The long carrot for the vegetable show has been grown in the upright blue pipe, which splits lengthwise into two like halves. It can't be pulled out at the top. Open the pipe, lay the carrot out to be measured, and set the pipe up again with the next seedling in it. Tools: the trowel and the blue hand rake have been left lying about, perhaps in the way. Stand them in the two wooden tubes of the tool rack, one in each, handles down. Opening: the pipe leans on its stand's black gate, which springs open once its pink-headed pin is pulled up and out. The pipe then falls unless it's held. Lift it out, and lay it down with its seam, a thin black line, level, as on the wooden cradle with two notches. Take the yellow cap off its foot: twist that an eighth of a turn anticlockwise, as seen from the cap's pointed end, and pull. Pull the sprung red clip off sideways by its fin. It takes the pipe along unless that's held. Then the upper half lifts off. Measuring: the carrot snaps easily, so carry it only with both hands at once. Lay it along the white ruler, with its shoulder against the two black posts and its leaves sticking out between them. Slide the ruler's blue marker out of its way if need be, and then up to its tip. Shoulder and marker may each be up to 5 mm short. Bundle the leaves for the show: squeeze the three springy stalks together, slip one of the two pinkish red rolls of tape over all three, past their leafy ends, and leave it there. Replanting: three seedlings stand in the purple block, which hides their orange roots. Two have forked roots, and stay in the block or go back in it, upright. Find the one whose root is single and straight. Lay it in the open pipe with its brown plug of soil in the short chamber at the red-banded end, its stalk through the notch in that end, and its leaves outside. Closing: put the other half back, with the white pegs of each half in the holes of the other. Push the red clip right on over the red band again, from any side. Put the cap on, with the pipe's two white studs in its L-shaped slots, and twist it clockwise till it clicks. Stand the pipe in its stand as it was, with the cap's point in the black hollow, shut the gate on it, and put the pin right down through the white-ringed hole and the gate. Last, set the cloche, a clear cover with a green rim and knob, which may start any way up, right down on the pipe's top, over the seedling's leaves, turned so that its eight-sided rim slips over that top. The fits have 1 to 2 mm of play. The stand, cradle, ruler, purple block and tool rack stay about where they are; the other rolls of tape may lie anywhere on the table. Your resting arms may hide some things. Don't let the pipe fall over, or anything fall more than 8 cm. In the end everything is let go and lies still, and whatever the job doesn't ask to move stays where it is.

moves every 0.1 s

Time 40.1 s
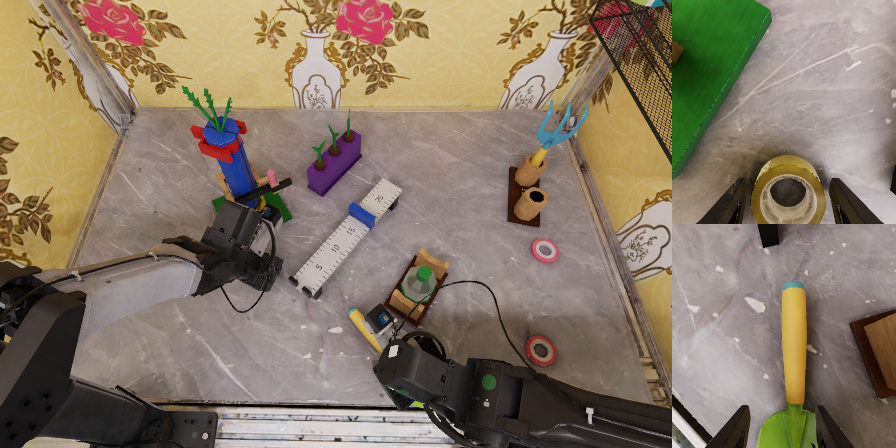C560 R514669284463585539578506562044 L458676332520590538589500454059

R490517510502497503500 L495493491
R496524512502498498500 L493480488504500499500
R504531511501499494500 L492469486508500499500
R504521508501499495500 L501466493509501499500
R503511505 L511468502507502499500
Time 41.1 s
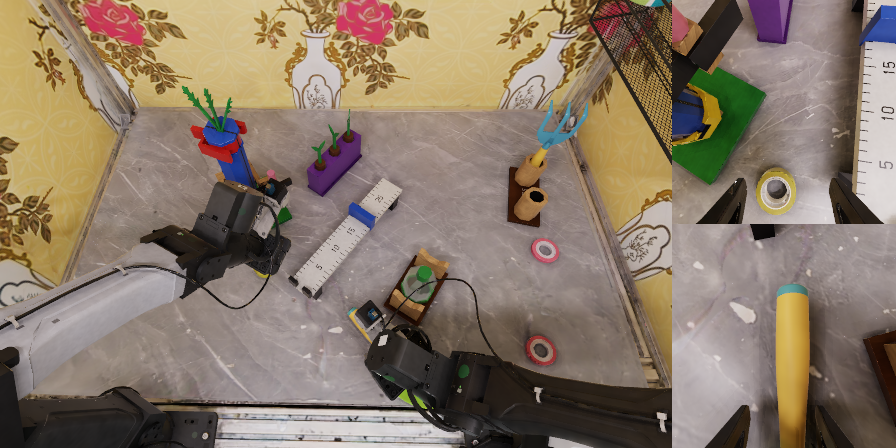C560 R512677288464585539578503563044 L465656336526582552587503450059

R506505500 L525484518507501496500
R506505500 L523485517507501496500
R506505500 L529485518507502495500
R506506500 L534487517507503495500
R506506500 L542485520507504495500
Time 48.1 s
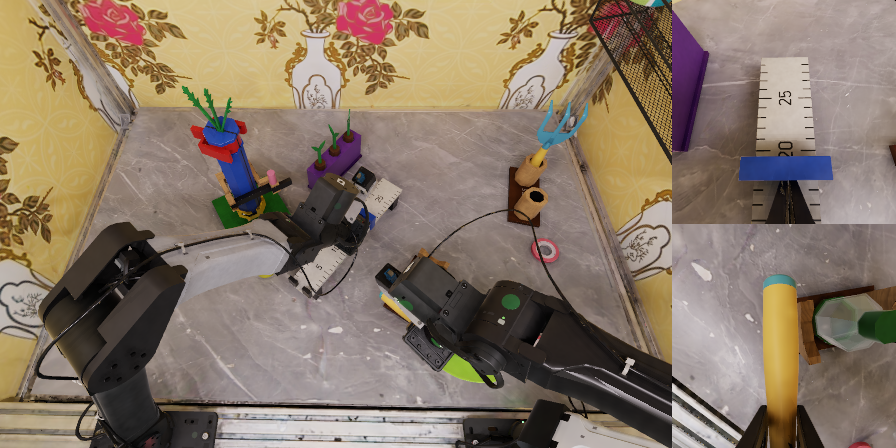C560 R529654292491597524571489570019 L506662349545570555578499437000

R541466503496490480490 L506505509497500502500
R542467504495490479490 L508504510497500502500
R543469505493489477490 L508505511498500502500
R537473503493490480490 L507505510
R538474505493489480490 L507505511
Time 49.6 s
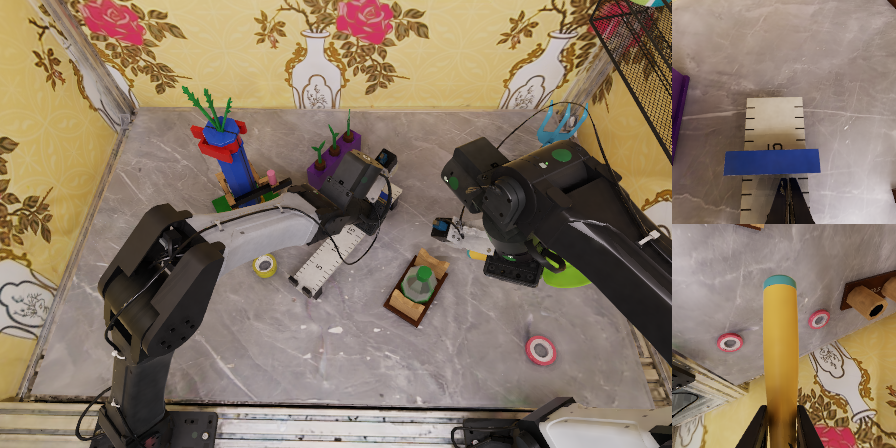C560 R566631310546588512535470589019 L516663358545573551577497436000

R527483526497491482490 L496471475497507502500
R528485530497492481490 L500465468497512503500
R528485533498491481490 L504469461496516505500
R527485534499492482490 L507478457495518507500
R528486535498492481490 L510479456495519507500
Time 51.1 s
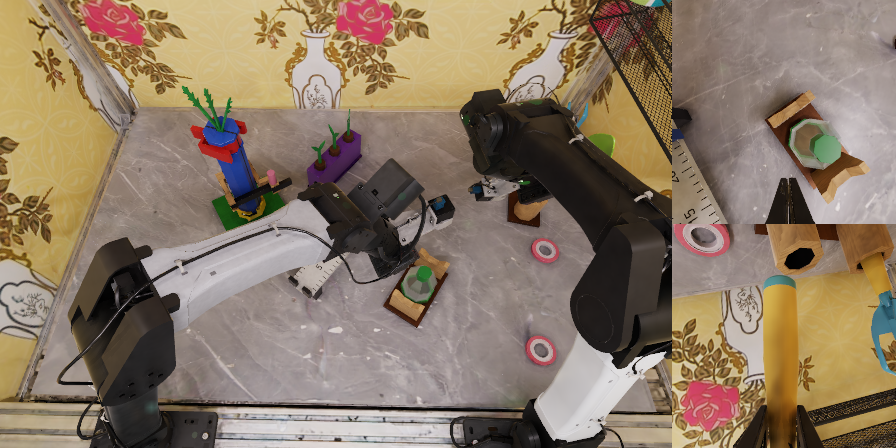C560 R595632348585551515497478597019 L526648324551584516534497406000

R513490518495496488490 L503489482501510502500
R513492516495496489490 L504490484502509502500
R512494515495497490490 L504492485501509502500
R510494511495497491490 L503492487501507502500
R509493510495498492490 L502493489501507502500
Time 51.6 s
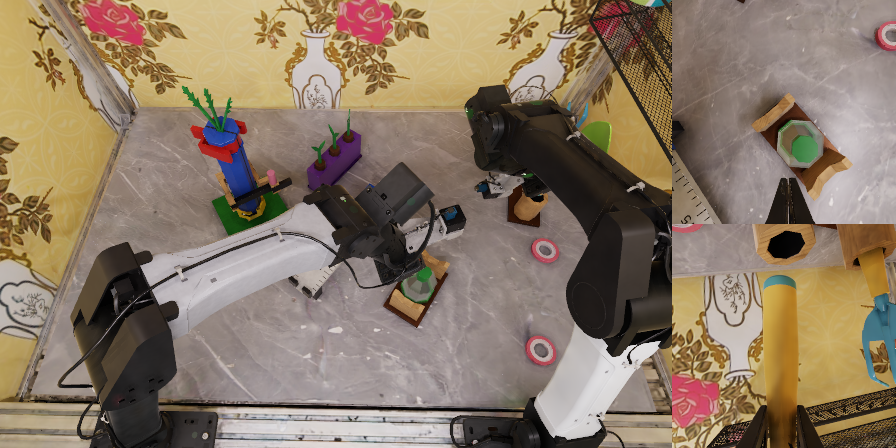C560 R599633354588545516490484598019 L529646320552585513526500403000

R508494509496498492490 L502496489500506502500
R508494509496498492490 L501497489500506502500
R508493509497498493490 L502497489500506502500
R506493506497499493490 L501498490500505502500
R505493503498500494490 L500498492499504502500
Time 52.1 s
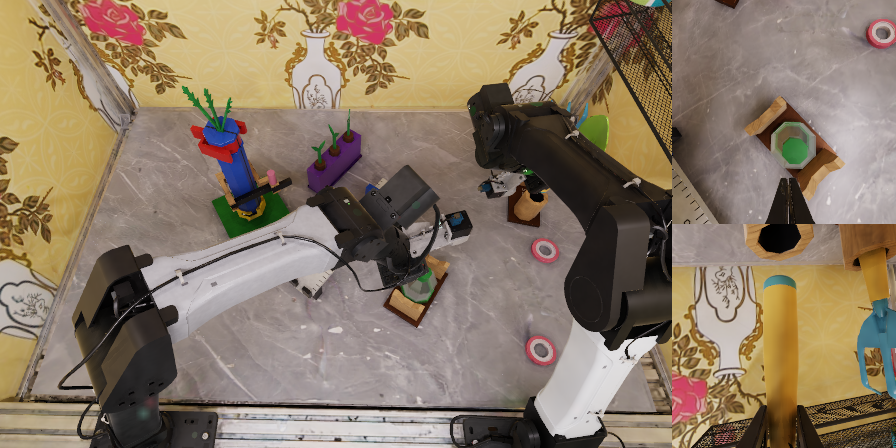C560 R601634356589543517487488598019 L530645318552585512522501402000

R504493501498500495490 L499499493499503502500
R503492501499500496490 L499499494499503502500
R503492500499501496490 L499500494499503502500
R503492500499501496490 L499500494499503502500
R503492500499501496490 L499500494499502502500
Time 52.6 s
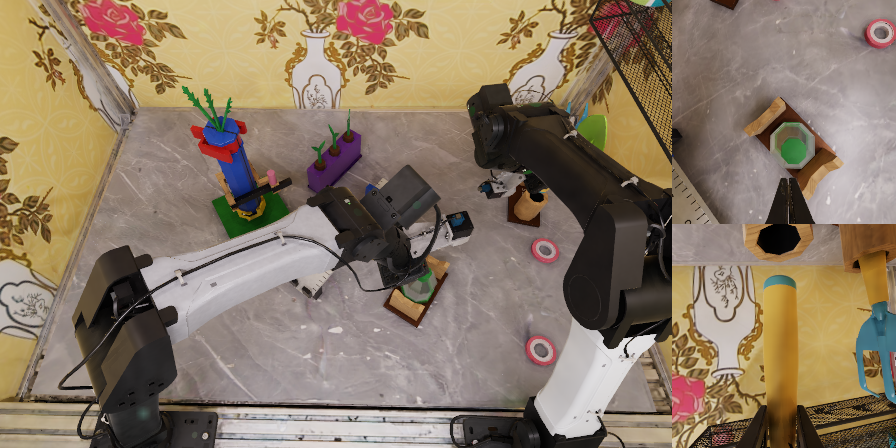C560 R601634357589542517486489598019 L530645318552585512521501402000

R503491500500501496490 L499500494499502502500
R503491500500501496490 L499500494499502502500
R503491500500501496490 L498500495499502502500
R503491500500501496490 L498500495499502502500
R503491500500501496490 L498500495499502502500
R503491499500501496490 L498500495499502502500
R503492499500501496490 L498500495499502502500
R503494499 L499500495
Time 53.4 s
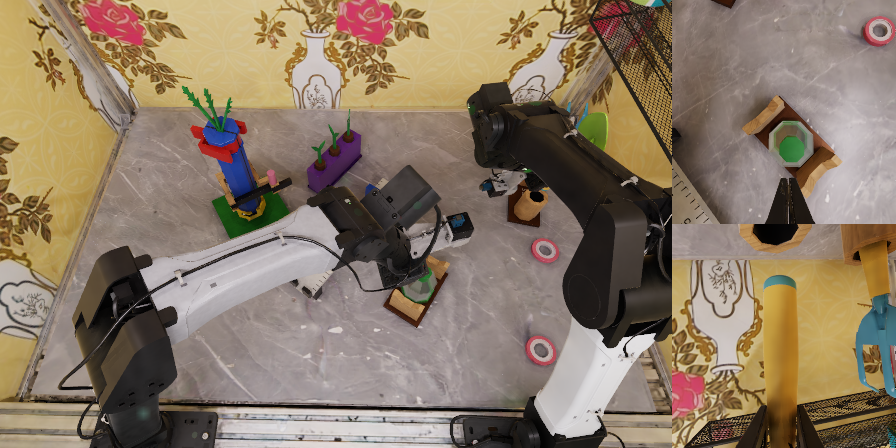C560 R601633357590540517486489598019 L530645317551585512520501402000

R502496499 L499500496
R501497499 L500501497
R501497499
R501497499
R501497499
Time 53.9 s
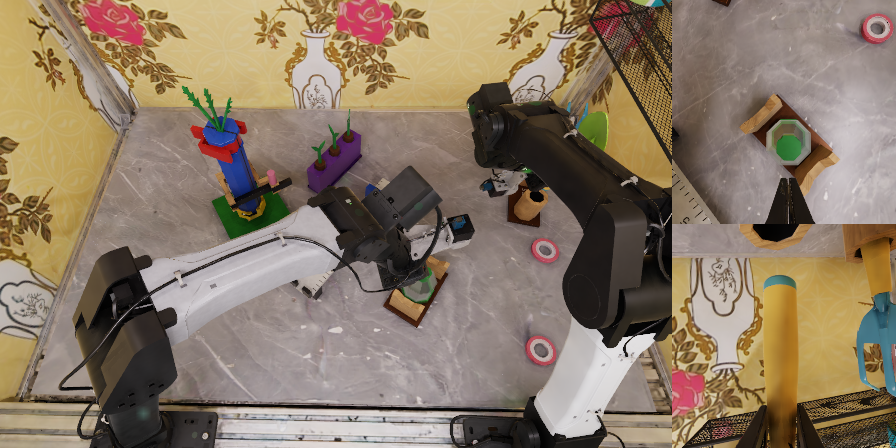C560 R602632357590539517486489598019 L530645316550586511520501402000

R501497499
R501498499
hold
hold
hold
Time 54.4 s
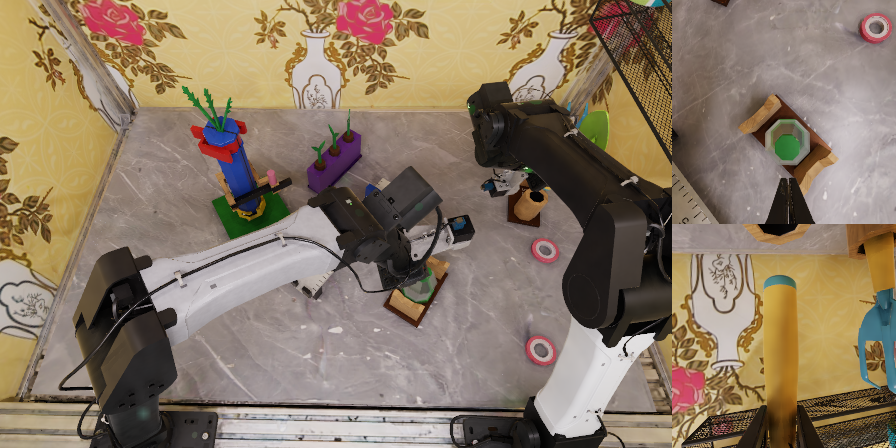C560 R602632357591539517486490599019 L530645316550586511519501402000

hold
R500507502498500500490 L500501500500500500540
R500513504496500500490 L500501500500500500540
R500519506495500500490 L501502501500500500532
R500522506494500500490 L502504501500500500507
R500518505495500500490 L507513502
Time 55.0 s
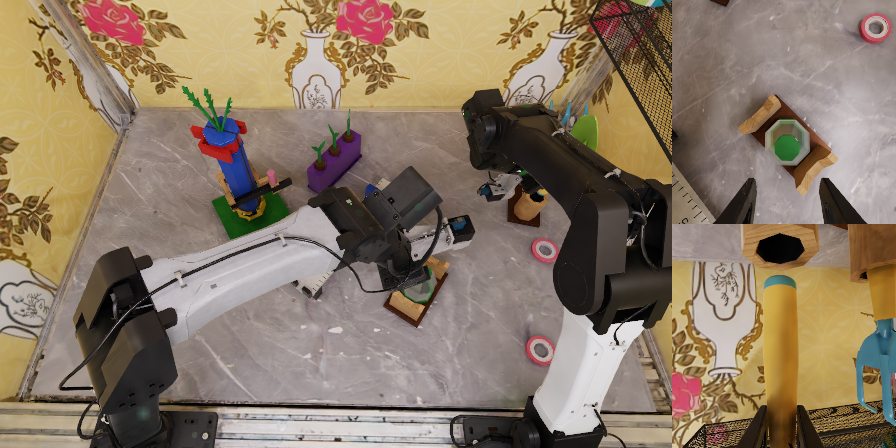C560 R602638358591539514487495599019 L530645316550586511519501402045

R500514504496500500490 L512522503
R499512503 L514524504
R499511502497500500490 L514521506501500500500
R500512502497500500490 L512516507
R500512502497500500490 L512513508
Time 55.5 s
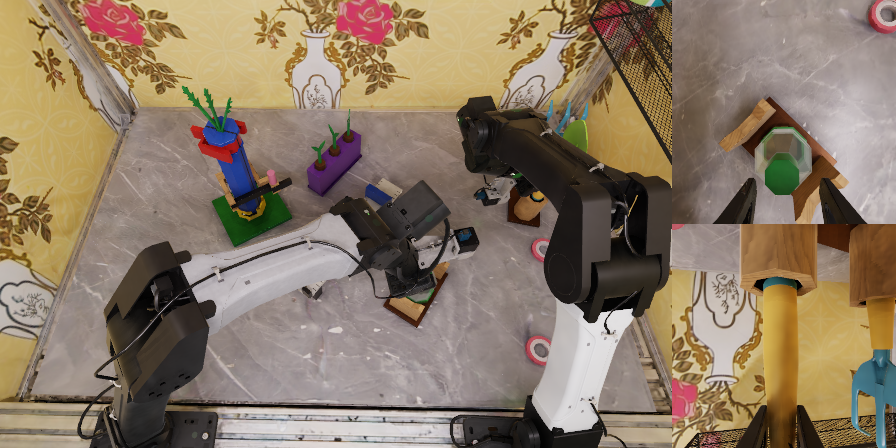C560 R602643360591539512487500599019 L534654316548587508518500402045

R500515501 L509507507502499498500
R501517501499500502490 L507503506502499498500
R502520500501500503490 L505499505502498498500
R502522498501500504490 L504498505502498498500
R502524497501500504490 L503499504
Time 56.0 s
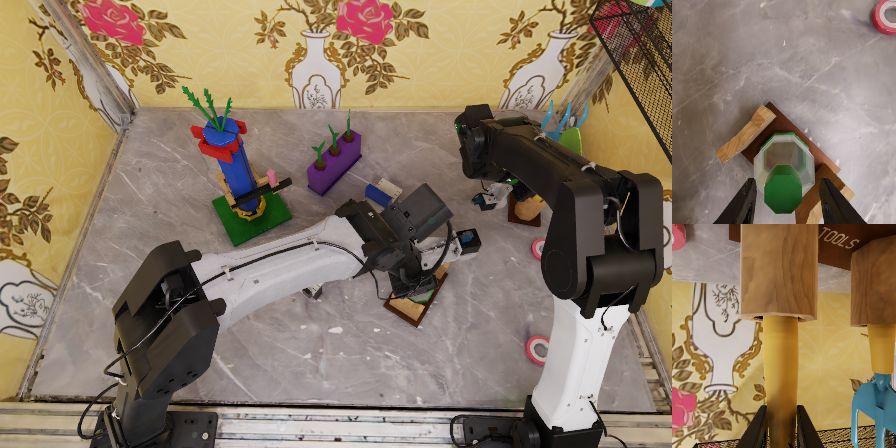C560 R602648360591539512487500599019 L535656316549587509517500401045

R501517499501500504490 L503499504
R501516499501499505490 L502500504
R501516499501499505490 L502500504
R501517498501499505490 L502500505
R501514499501500505490 L502500505
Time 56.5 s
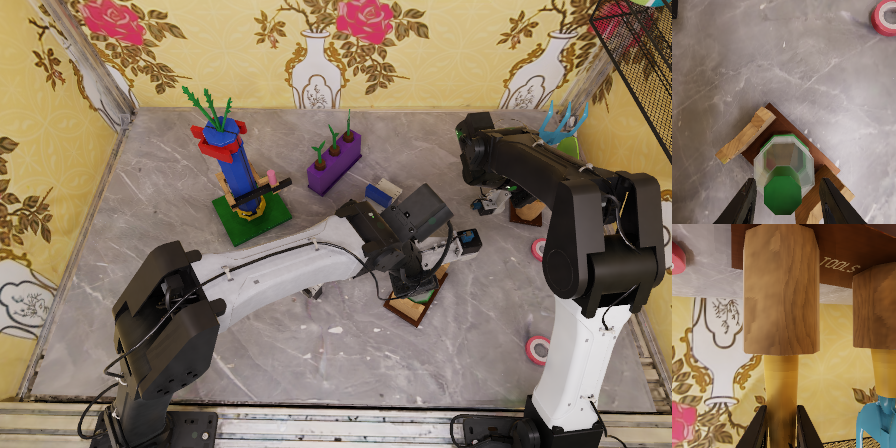C560 R603652359590541512487499599019 L535656316549587509517500401045

R500513499502500505490 L501500504
R500512499501500504490 L502500504
R500511499501499504490 L502500504
R500509499500499504490 L501500505
R500509498500500504490 L501500505
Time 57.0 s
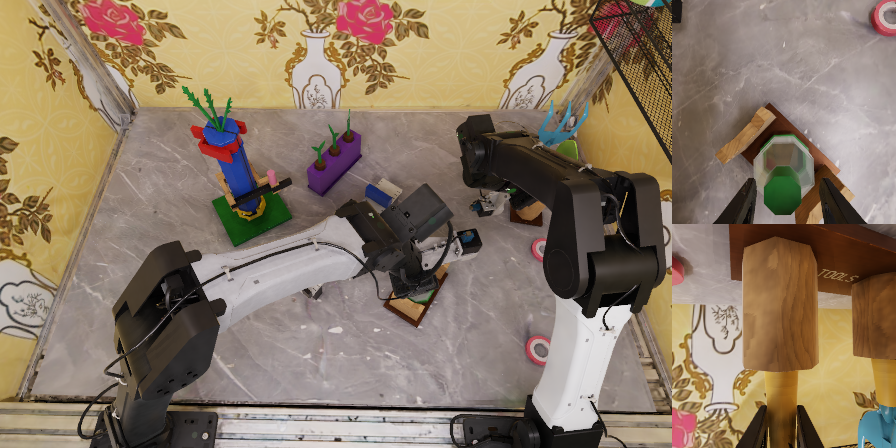C560 R603654359590542513487498599019 L535656316549587509517500401045

R499506498500500503490 L501500505
R499506498500500503490 L501500505
R499506499500500503490 L501500504
R499506499500500503490 L501500504
R499506499500499503490 L500501503
R499506499500500503490 L499501503
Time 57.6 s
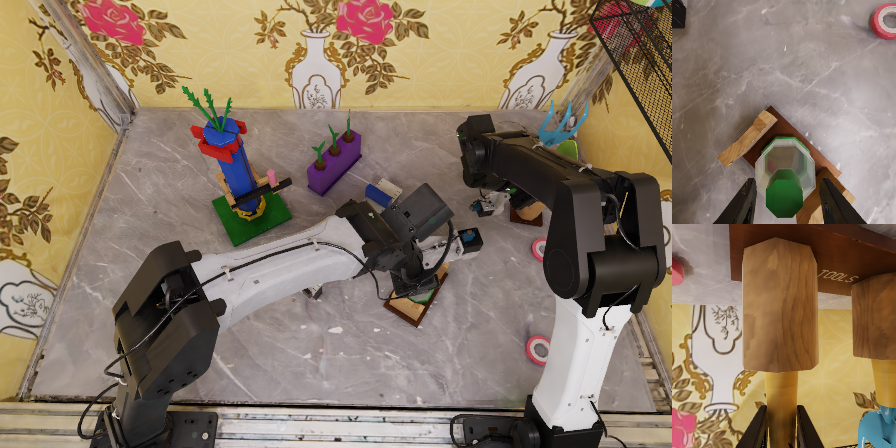C560 R603654359590542513487498599019 L536655317550586509517501401045

R499506499500500503490 L499501503
R499506498500500503490 L499502503
R499506499500500503490 L499502503
R499506499500500503490 L499501503
R499506499500499503490 L499502503
R499506499500499503490 L499502503
R499506499500500503490 L499502503
R499506498500500503490 L499502503
R499506498500500503490 L499501503
R499506499500500503490 L499502502
R499506499500500503490 L499502502
R499506499500500503490 L499502501
R499506499500500503490 L499502501
R499506499500500503490 L499502501
R499505499500500503490 L499502501
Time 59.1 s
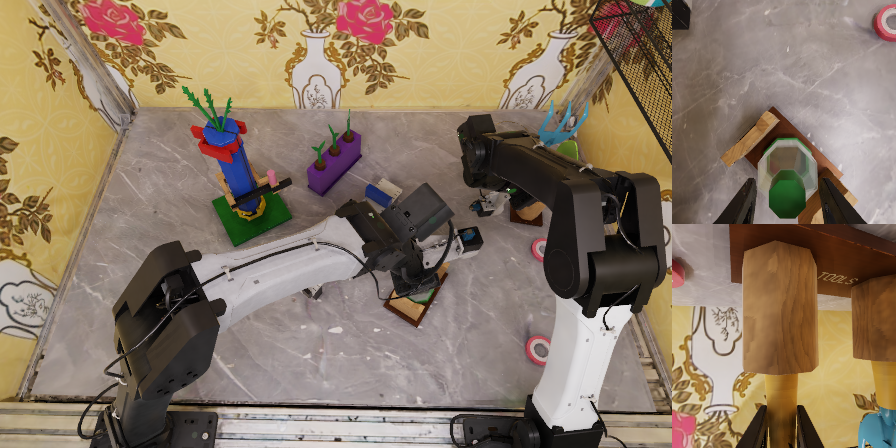C560 R603654359589543513487498599019 L536655317550586510518501402045

R499504499 L499502501
R499503499 L499502501
R499503499 L499502501
R499502499 L499502501
R499502499
R499502499500499501527 L499501500500500500495
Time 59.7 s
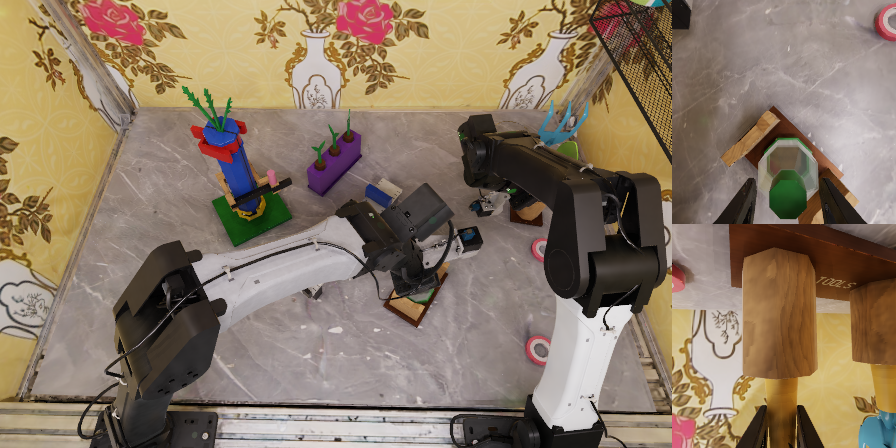C560 R603655360589544513487498599021 L536655317550586511518501402044

R499502499500499500527 L499501500500500500495
R499502498500500500522 L499501500500500500494
R500501498 L499501500500500500494
R500501498 L498501500500500500494
R500500498 L498501500500500501494
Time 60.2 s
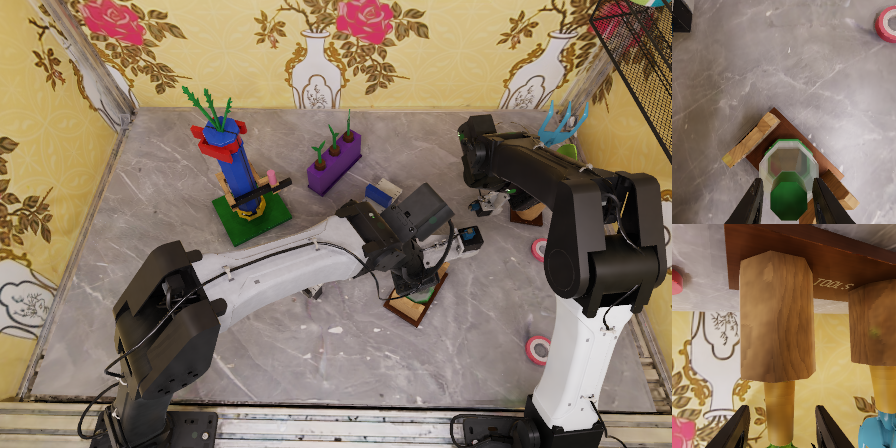C560 R603655360589544513487497599045 L536655317551586511518502402035

R499500498 L498502499500500501494
R499500498 L498502499499500501494
R500501498 L498502499499500501494
R500500498 L498502499499500501494
R499500498 L498502499499500501494
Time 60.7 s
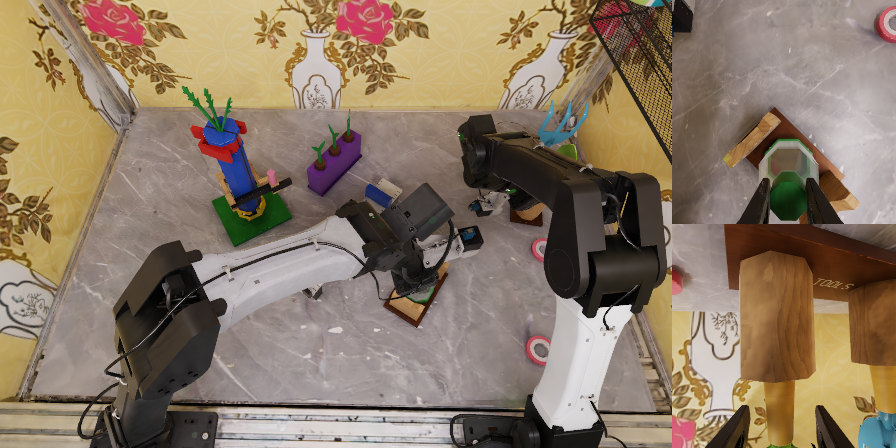C560 R603655360589544513487497599045 L536655318551586511519502402024

R499501498 L498502499499500501494
R500500498 L498502499499500501495
R500500498 L498502498499500501495
R500500497 L499502498499500501507
R500501497 L499502498
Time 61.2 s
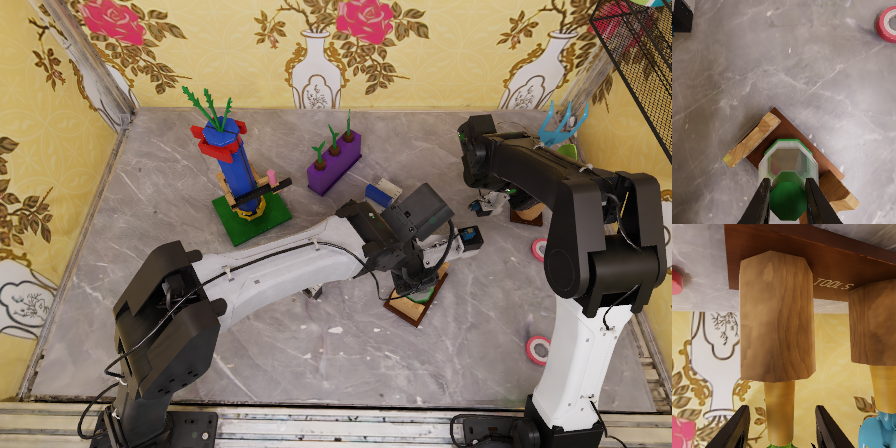C560 R603655360589544513487497599045 L536655318551586511519502402024

R492493490496497499500 L498501499
R485486484494495499500 L498501499
R478476479491496501500 L498501499
R470463478490498504500 L499502498
R464457483494502509500 L499501498
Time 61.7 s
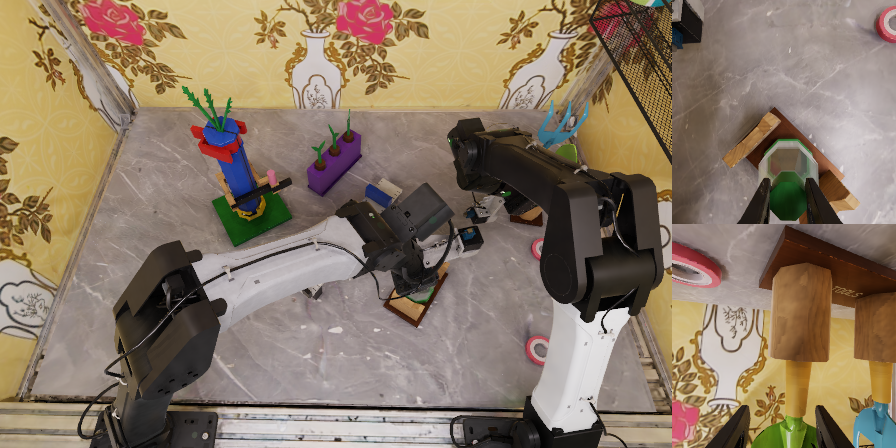C560 R597651356588546512484505599045 L536655318551586511519502402024

R461458484497505514500 L499502498
R469472482496506513500 L498501499
R474490480494505513500 L494504496498500503500
R477503482493504513500 L490507493497500505500
R475508487495503514500 L489500492496500506500
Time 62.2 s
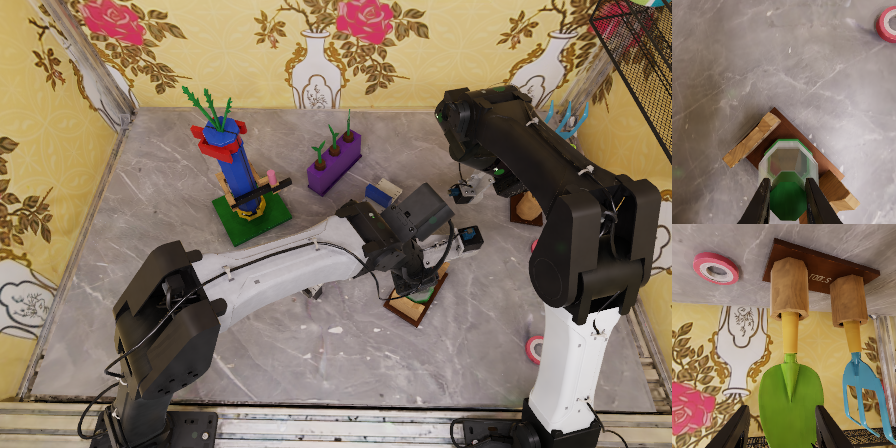C560 R587641355580559509489499599045 L536655318550586511519502402024

R472508492497502515500 L487493492496500506500
R464506493498502519500 L486478495498499507500
R458506493498502523500 L489464500501498505500
R465506493498502519500 L493465502502499503500
R466507491497502519500 L486463503503495501500
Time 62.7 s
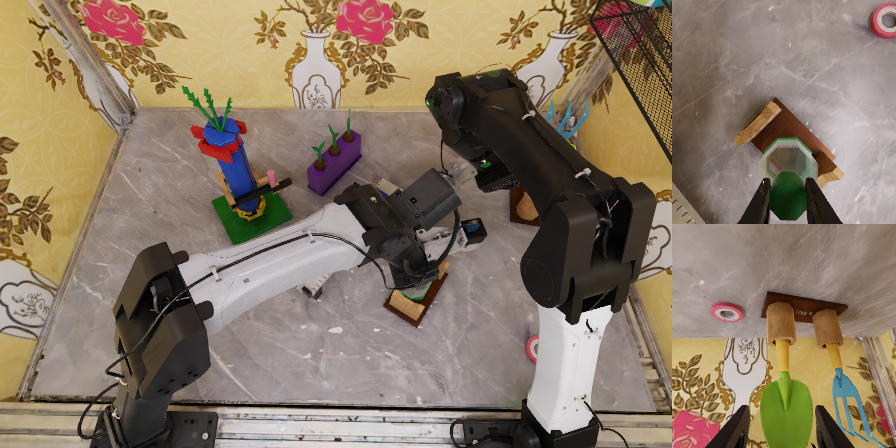C560 R576641356566574510492493599045 L533648317544589510520501402024

R466507491496502519500 L476464501502492501500
R465505492497502519500 L472460501503490500500
R468505494498501517500 L464452500504488498500
R472506494498500514500 L456454499503485498500
R475505496498500513500 L451460497502483498500
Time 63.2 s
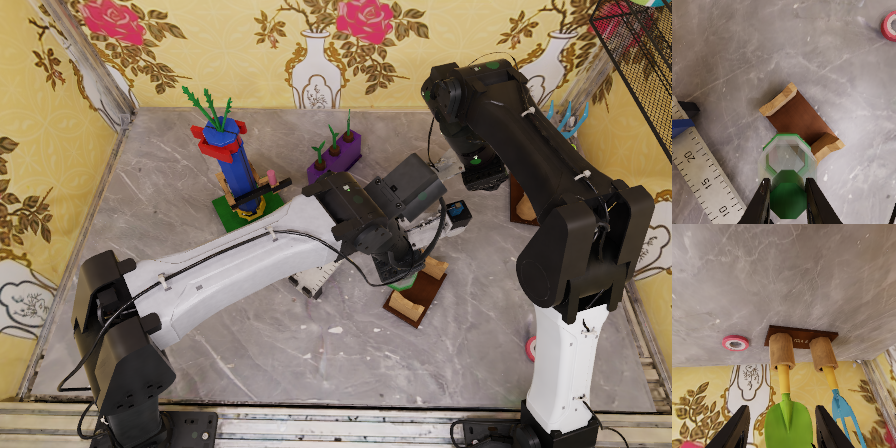C560 R567642356552585510496491600045 L523638318542589518532504405024

R479503497499500510500 L461470496501487499500
R479501499500500510500 L463473498502486499500
R478503498500500510500 L462472500502486498500
R476502500501500511500 L455471499502484499500
R478502500501500510500 L463471500503486498500
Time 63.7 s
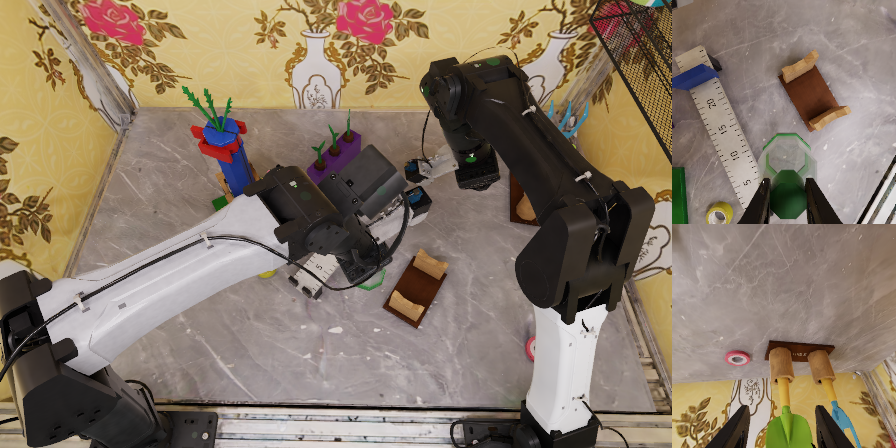C560 R562642356544589511498489599045 L509631317537590523547503412024

R477501502502499511500 L463470500504486497500
R477500502502499511500 L460474498503485498500
R475499503502499512500 L452475498502483499500
R478498502502499510500 L461477499503486499500
R477498502502500511500 L461478499503486498500
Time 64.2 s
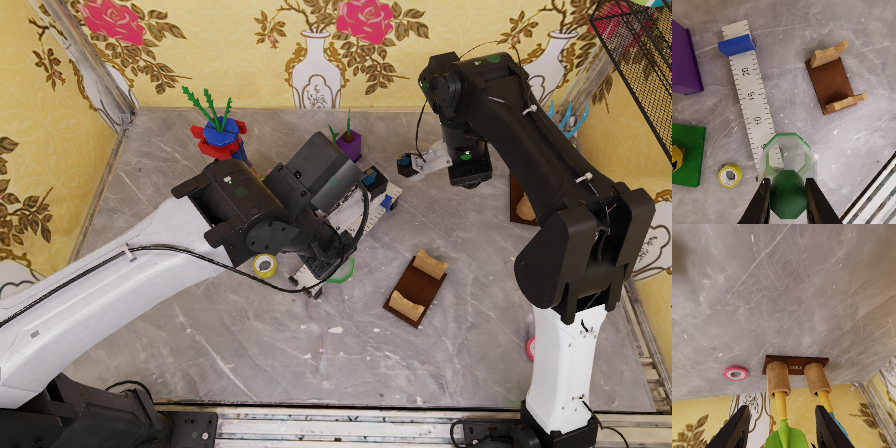C560 R558643357536593513499487599045 L496624317533589530562504422024

R476499502502500511500 L458481498503486498500
R474498503503500512500 L451482498503484499500
R477498502502499510500 L461483498503487499500
R472498501502499513500 L461483498503487498500
R467497501502499517500 L459487498503487498500
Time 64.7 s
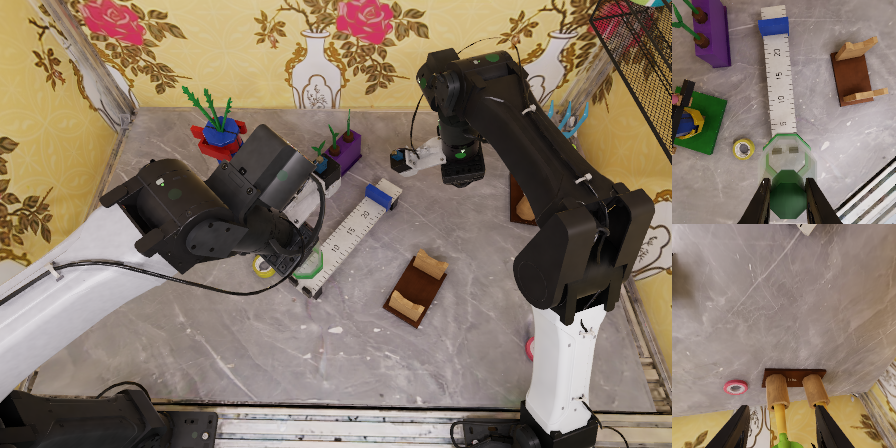C560 R553643358527595514502485599045 L482620318528589536574503433024

R461496501503499520500 L450489497502484499500
R467494500503499517500 L463488497503488499500
R464492499503499519500 L463488496502489497500
R460490498503500522500 L461492495501488495500
R461489497503500522500 L459494494500488495500
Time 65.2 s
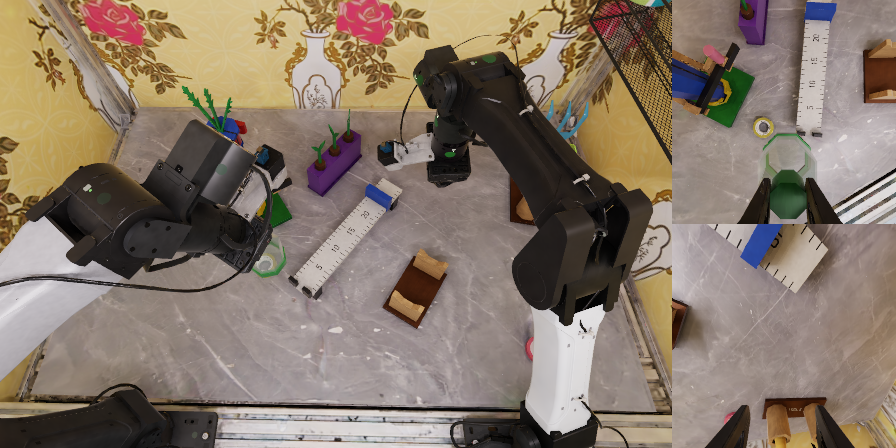C560 R544645360510598515505484599045 L465618318523589540585502447024

R459487496503499523500 L461491501503488493500
R458483496504499523500 L465488509506488492500
R457481496505499524500 L466490516508488492500
R457480496505499524500 L466493518509489494500
R457480496505499524500 L467495519509491495500
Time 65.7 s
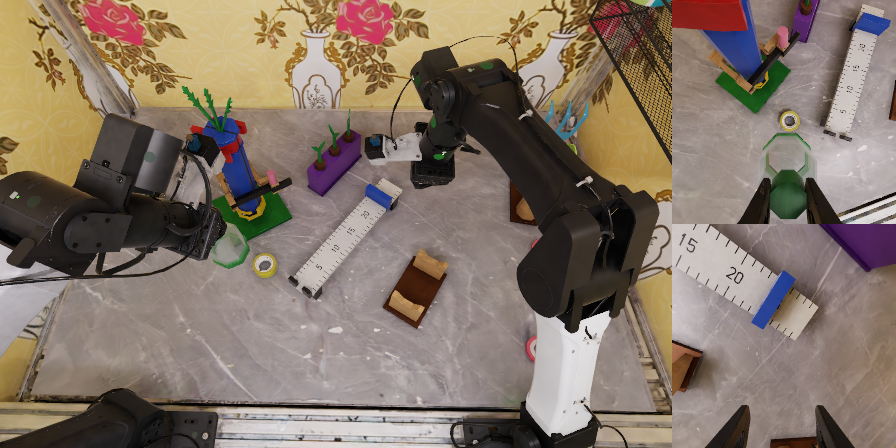C560 R533645360490598517510484598045 L449618323518587545594497467024

R458480498505499524500 L465497520509491496500
R464480498504498520500 L475495516508495497500
R459479497505498524500 L478496517509497498500
R453477497505498528500 L479497518509497499500
R446476495505498532500 L475501521508496499500
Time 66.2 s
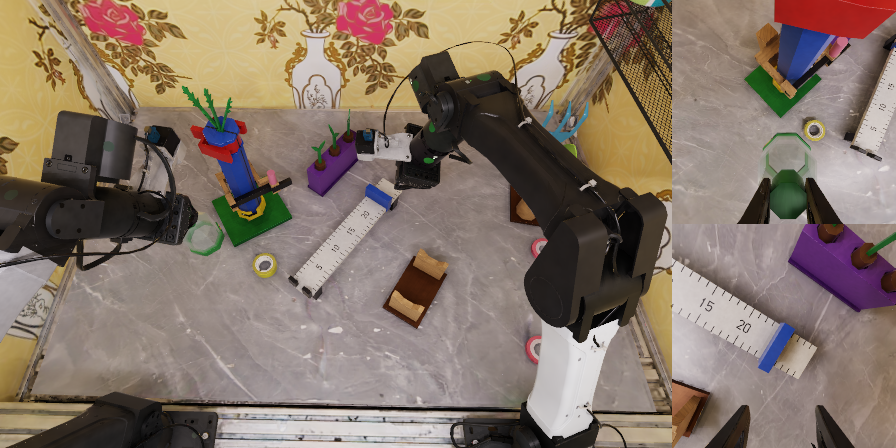C560 R523645359470594519515485598045 L436621329514586550598496480024

R441472497507498534500 L473502523508495500500
R440470498508498535500 L474505526507495500500
R440467498508498536500 L476507526507496501500
R441464500509497537500 L476508527507496501500
R442462500509497537500 L475508527507496502500
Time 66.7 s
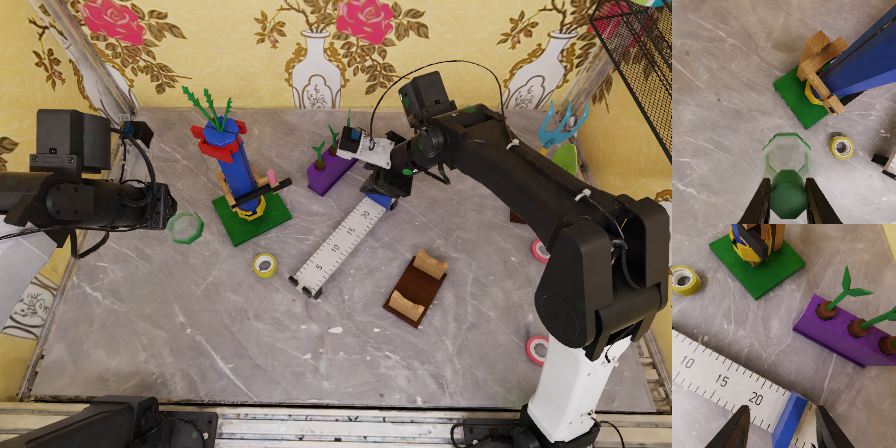C560 R507645359442578523522488597045 L425626337507585552600497491024

R442461499509497537500 L474507528507495502500
R442459498510496537500 L472508528507495503500
R444459495509497536500 L471508527507494503500
R447459493508497536500 L470508527506494504500
R450460493507498535500 L470508527506494504500
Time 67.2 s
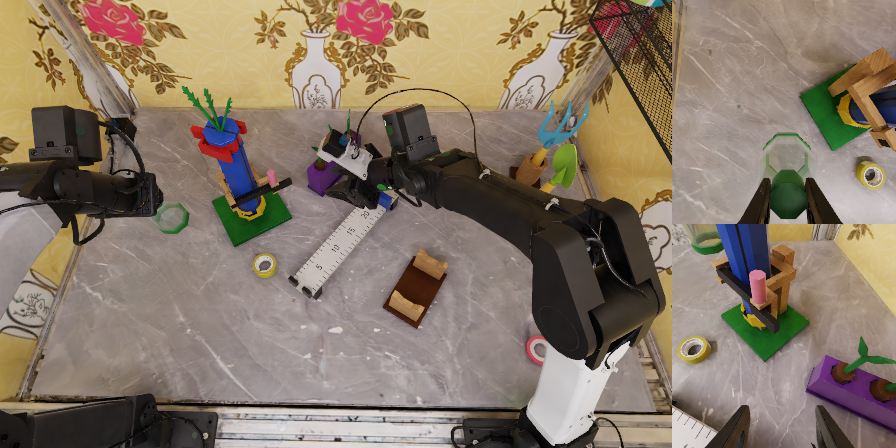C560 R490645358421555527528494596045 L414634345501586552600498502024

R451462494506499534500 L470508527506494505500
R452469495504500532500 L469505527507493505500
R453481495501501530500 L467503528507493505500
R466489495500499523500 L465504530507492505500
R480489496501499516500 L463503533507491505500
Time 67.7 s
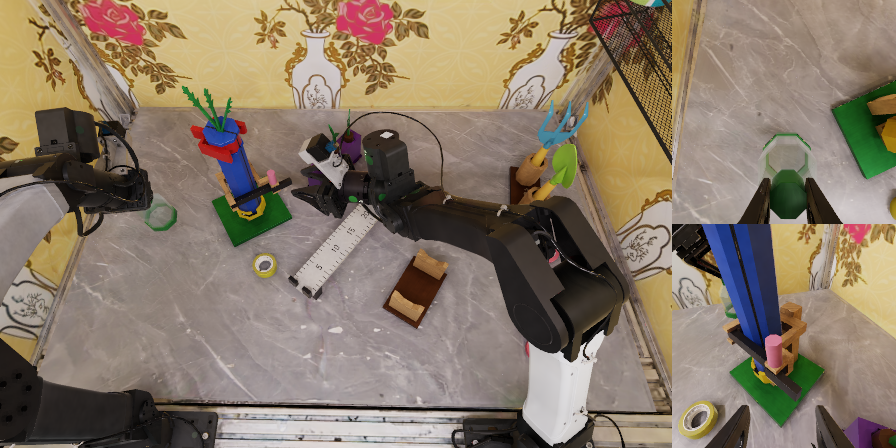C560 R476644357410531530533503594045 L403643353494587549599500512024

R490481498503498511500 L462502536508491505500
R493478498505498508500 L470495530509493504500
R494483496504497506500 L471497530509492504500
R494485495504497505500 L472498529508492503500
R495486495504497504500 L471500531508492503500
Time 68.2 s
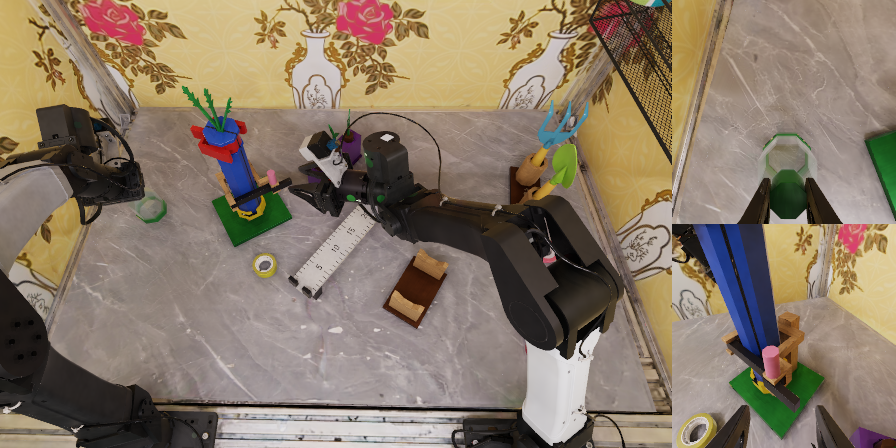C560 R475642358409527531534504594045 L393650362488587549598501521024

R495487495504497504500 L474499527507493502500
R495487495504497504500 L483499519507496502500
R495487495504497504500 L490498515507498501500
R495487495504497504500 L495499512507499501500
R495487495504497504500 L496499510506500501500
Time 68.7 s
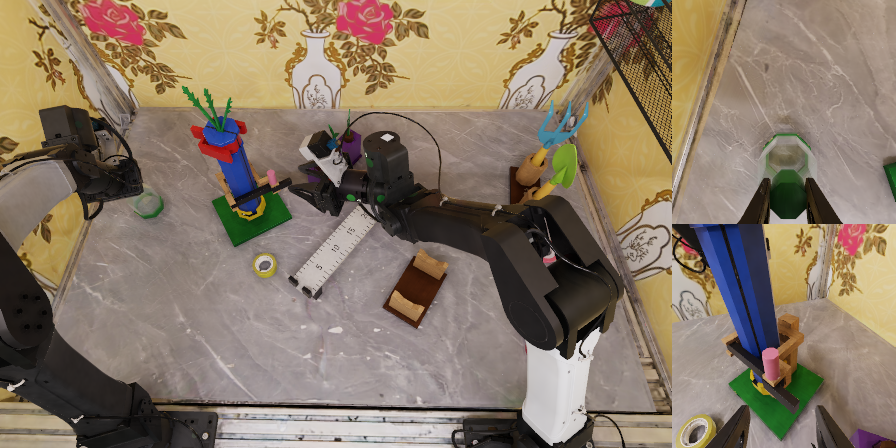C560 R475642358409526531534504594045 L389654366487586549597501525024

R495489495503497504500 L497501505504500500500
R496491494502497503500 L498503501
R497495494 L499504499502500500500
R497497495 L499505499501500500500
R497498495 L499503500
